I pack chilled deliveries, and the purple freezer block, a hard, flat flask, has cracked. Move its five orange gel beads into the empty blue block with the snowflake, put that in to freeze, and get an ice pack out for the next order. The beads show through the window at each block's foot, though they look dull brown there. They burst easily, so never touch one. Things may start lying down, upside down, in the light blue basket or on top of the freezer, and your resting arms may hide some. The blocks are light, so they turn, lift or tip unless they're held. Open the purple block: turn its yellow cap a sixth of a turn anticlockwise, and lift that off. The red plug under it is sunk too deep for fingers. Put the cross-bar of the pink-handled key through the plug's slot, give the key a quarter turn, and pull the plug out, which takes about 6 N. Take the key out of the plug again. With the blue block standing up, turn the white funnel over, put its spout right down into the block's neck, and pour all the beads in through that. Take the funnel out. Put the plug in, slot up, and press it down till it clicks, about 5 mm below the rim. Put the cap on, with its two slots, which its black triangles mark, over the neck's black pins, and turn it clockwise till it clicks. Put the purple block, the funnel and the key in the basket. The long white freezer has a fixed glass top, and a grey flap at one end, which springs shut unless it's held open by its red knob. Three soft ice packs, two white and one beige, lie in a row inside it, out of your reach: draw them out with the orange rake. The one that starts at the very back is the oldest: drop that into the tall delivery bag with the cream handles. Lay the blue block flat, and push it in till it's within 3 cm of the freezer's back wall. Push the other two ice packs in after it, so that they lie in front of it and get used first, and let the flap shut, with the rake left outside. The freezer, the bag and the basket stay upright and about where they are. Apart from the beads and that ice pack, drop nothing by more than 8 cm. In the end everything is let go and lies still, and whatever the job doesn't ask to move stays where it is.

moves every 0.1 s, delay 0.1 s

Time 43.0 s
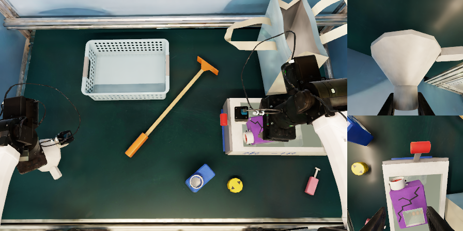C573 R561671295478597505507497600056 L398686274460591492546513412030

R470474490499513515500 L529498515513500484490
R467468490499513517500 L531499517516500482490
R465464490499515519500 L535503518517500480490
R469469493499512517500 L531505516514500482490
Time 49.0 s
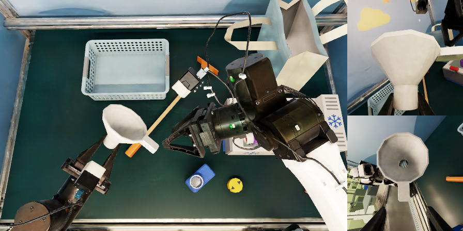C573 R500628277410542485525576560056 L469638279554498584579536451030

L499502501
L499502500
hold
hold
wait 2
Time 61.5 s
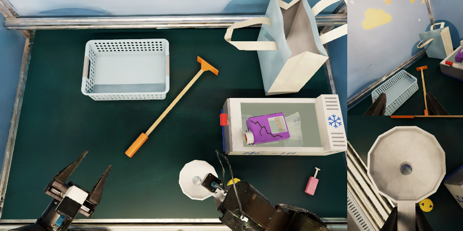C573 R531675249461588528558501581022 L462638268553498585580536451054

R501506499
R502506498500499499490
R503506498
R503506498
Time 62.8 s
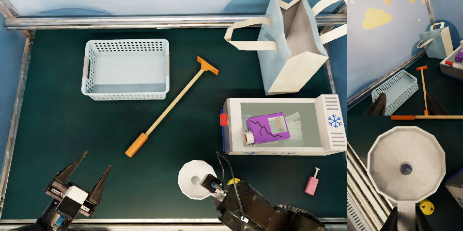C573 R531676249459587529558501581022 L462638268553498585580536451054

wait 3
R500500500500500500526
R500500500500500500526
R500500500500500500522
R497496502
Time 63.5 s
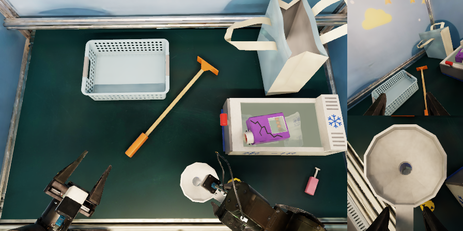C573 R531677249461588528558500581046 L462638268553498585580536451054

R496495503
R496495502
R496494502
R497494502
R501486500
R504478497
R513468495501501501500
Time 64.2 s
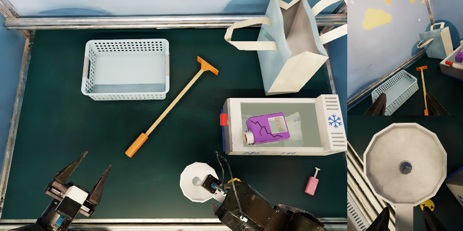C573 R531676249460587528558500581046 L462638268553498585580536451054

R521464492500502500500
R530471496496507496511
R536481502492511493511
R542492508490515491506
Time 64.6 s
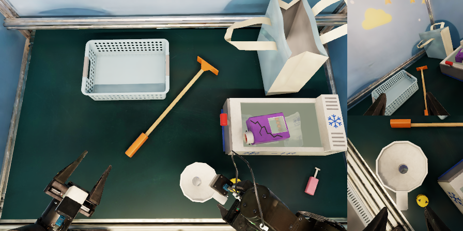C573 R535664249459585532561500579054 L462638268553498585580536451054

R545497510490516490500
R545502510492516490500
R544504512494516490500
R534505508496511491500
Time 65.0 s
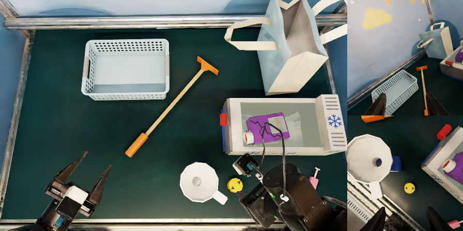C573 R548662256473590533577500564057 L462638268553498585580536451054

R533507510499512493500
R534511514501513494500
R530511513501511495500
R532515512502513495500
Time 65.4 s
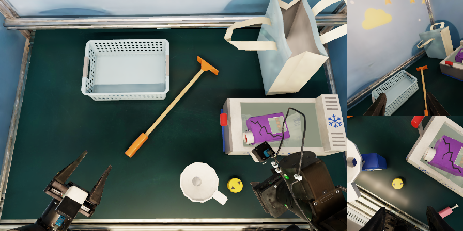C573 R559664260483592535586496551057 L462638268553498585580536451054

R534515512503515496500
R528513509502512498500
R528514508501514500500
R527517507501515501500
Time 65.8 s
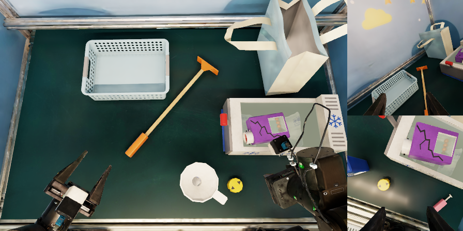C573 R569668264492592538593493537057 L462638268553498585580536451054

R533524506500518502500
R534526505499519503500
R534526504500518503500
R533526503501517503500
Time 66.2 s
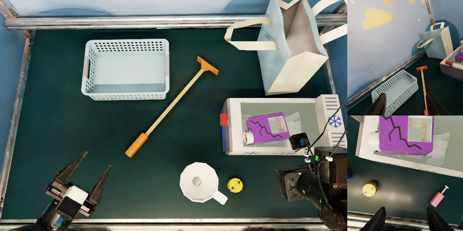C573 R580676265500593537599494516057 L462638268553498585580536451054

R521519503501510503500
R521518501502510502500
R524520500503511502500
R520519498502510502500
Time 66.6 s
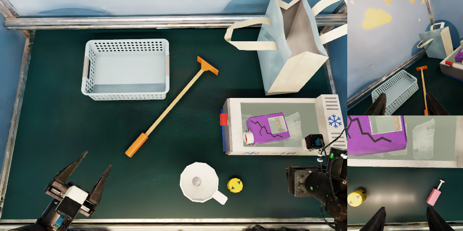C573 R589682265505593537600495499057 L462638268553498585580536451054

R522520495503511502500
R523520495505512502500
R519517495504510502500
R520518493504511502500
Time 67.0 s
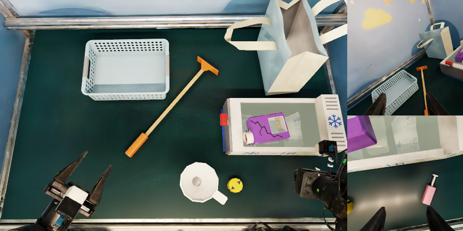C573 R598689262510593536598496483057 L462638268553498585580536451054

R522518493505513501500
R519516492504511501500
R519516491504511500500
R518514492505511500500
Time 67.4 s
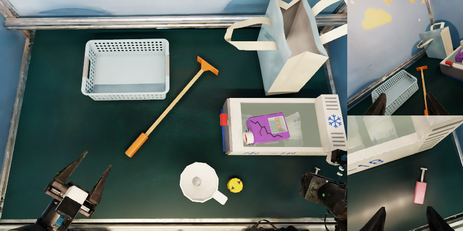C573 R605695259515592537595497469057 L462638268553498585580536451054

R519516490504512500500
R515517493503509501500
R510516499503505501500
R507516501503503501500
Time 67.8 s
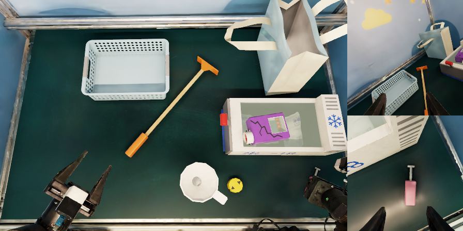C573 R611699256520591537590498457057 L462638268553498585580536451054

R505514501503502501500
R504512501502502501500
R503509501
R502509503
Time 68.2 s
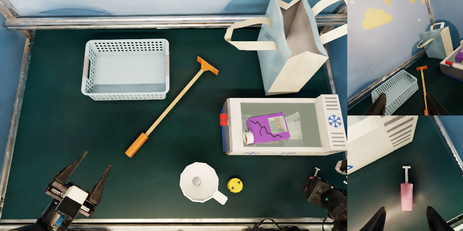C573 R613703256521591537589498454057 L462638268553498585580536451054

R501510503502501501500
R500512503
R500510502
R500507502
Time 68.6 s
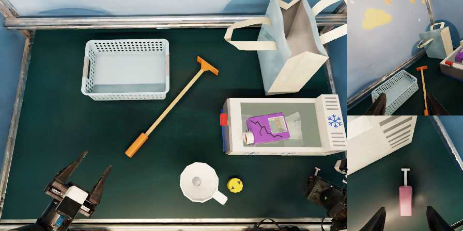C573 R614705256522590537589498454057 L462638268553498585580536451054

R499504501
R498503500
R497504499
R497504499
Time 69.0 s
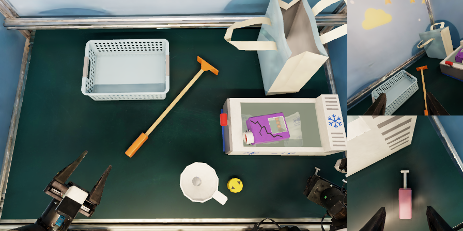C573 R614706257522590538589498454057 L462638268553498585580536451054

R497504499
R498502500
hold
hold
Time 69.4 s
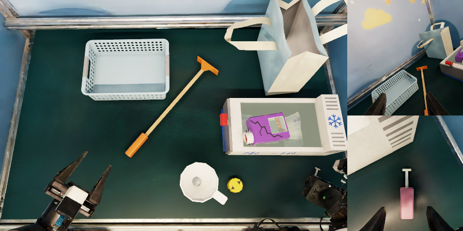C573 R614707257521590538589499454057 L462638268553498585580536451054

hold
hold
R503503502501499499500
R505506505
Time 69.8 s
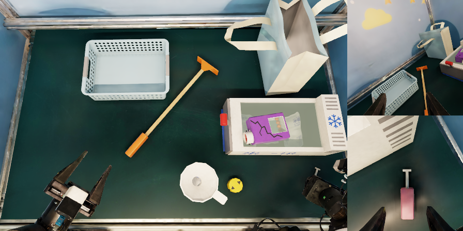C573 R614707257521590539588500453057 L462638268553498585580536451054

R507514508
R507519512
R509521513
R511518513501500496500
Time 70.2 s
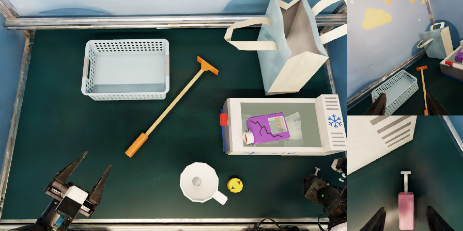C573 R615712258519591537588501453057 L462638268553498585580536451054

R510512513502500495500
R509507511502500495500
R508502508502500496500
R506500505501500497500
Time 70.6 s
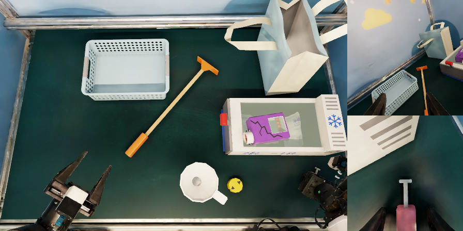C573 R616717261520590539588501453057 L462638268553498585580536451054

R502501502
R500501500499499499500
R499502499 L506489502500501496500
L512478503499502491500
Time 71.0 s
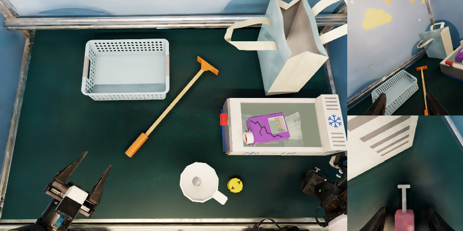C573 R617717262521589540588500452057 L462638268553498585580536451054

R499502499499498500460 L523471506494503485500
R499502500499498500460 L530462507491503479500
R499502500499498500461 L520465505494500481500
R499502500499498500477 L519468508493498479500
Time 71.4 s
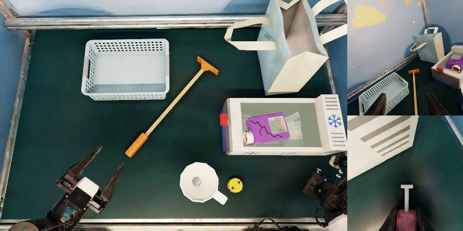C573 R617717262521589540588500452024 L472634270558501581579526444054

R499501499499499500477 L520469510491496477500
R499501499499499500477 L518471508493497479500
L522471511492496477500
L523472512491495475500
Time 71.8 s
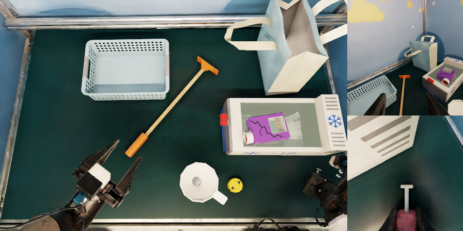C573 R617717262521589540588500453024 L481631273558501581581508442054

L517471508494496478500
L520469510494495475500
L523474511492494473500
R501491499499500499490 L531471511492495469500
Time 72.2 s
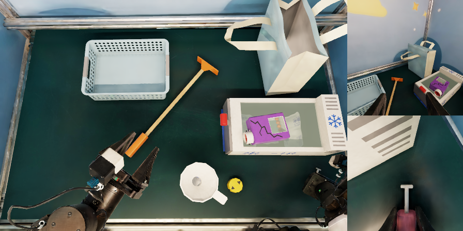C573 R617717262521589540588500453024 L489628277556500583583490445054

R503481500499501498490 L533470512492495467500
R502470497 L531473513492495466500
R502460496501500497490 L532472512492495464500
R498455495502499498490 L533474513493497464500
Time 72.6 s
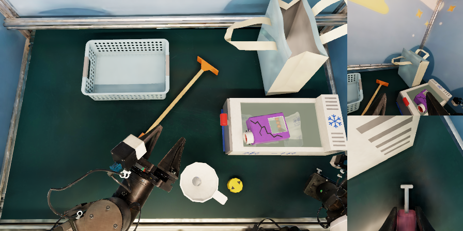C573 R617713261521589539589499454024 L503626281552496585579465450054

R493456492501499501490 L534477513493498464500
R483460501501498507490 L532480513494499466500
R475463510501497512490 L531482512495500468500
R474470514502497513490 L524482509496500472500
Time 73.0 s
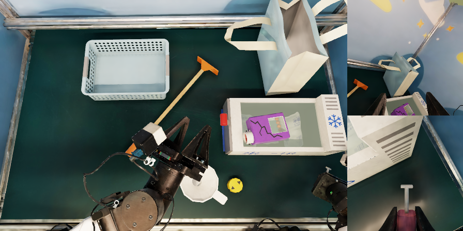C573 R616700262521588542590500456024 L516625286548489587567441455054

R471471518503497515490 L522484508497501474500
R471471520504497516490 L521486508497501476500
R470467525506497516490 L524488510497502476500
R477472521506498513490 L519491507498502482500
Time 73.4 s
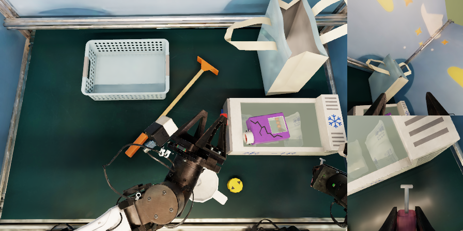C573 R608693268507590544592511462024 L523624289545482588552426458054

R477471521506498513490 L519494507498502483500
R475470522505498514490 L519494508497501482500
R472464527506497515490 L524495510497501480500
R477469521506498512490 L519497507497501484500
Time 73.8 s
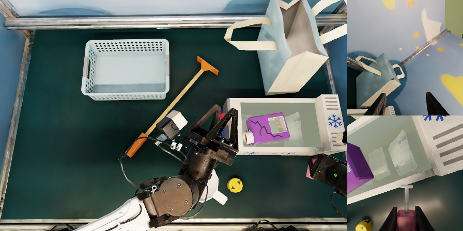C573 R602686275495588547592523467024 L530624293542477588540418459054

R477470520506498513490 L518499506497501484500
R475469521506498514490 L517498507496500483500
R471464527506496515490 L521497509496499481500
R477468522506497512490 L517500507496499485500
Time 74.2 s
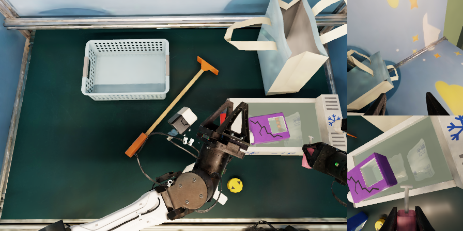C573 R596679282484585550590533473024 L535625296539474588527412462054

R477469522506497513490 L516504505496499485500
R475469523506497514490 L515504505495498484500
R472465529507496515490 L517503505494497482500
R471461531508495515490 L517505504493496482500
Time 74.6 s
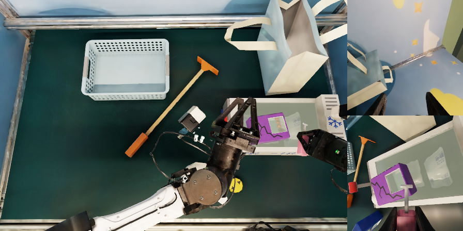C573 R590672289473581552588543479023 L540627298533472590515407466054

R472459531509495516490 L515507503493496483500
R472457531509495516490 L513507502493496483500
R477463525508496513490 L510507502495497487500
R476462525509496513490 L510508502494497487500
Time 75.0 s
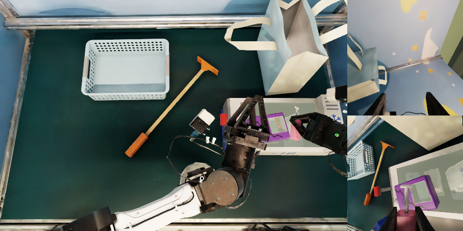C573 R582664298460574554582555486023 L545628299524472593500404471054

R474461526509496514490 L511509501494497486500
R471457530509494515490 L514510501494497485500
R477462524508495513490 L512510500495498489500
R478461524508495513490 L512512500495498489500
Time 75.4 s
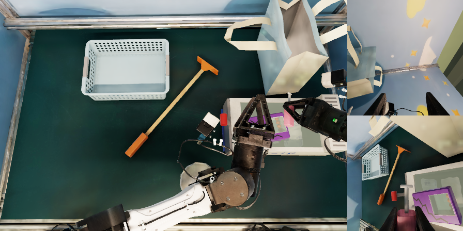C573 R576657306450566555576564493023 L547629300517473595487404475054

R476460524508495514490 L512513500494498488500
R472455528509494515490 L514513500494498486500
R476461522508495513490 L513513499495498490500
R477460522508495513490 L514516500495498491500
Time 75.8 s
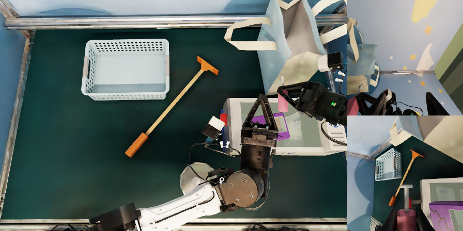C573 R569650313440558555569572499023 L550631300511474596474406478054

R477459522508495513490 L514517501495498491500
R476457524509494513490 L514517501495499491500
R478460521509494513490 L514517500495499492500
R484466514508496510490 L512515500495500496500
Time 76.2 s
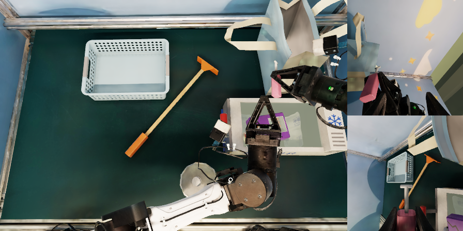C573 R564643320432550555562579505023 L552634301505476597463409480054

R486470512506496509490 L511511503496500494500
R486472511506497508490 L511509505496500493500
R486473512506496508490 L511508507496500492500
R487476510505497507490 L511510507496500494500
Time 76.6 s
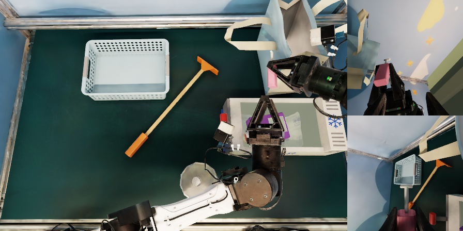C573 R560639324428544554556583508023 L554634301502478598454413481054

R491478507505497506490 L510513508496500498500
R493479504505498504490 L510514509497500501500
R495480502505498503490 L510516510497500504500
R496481501505498503490 L509516510497501505500
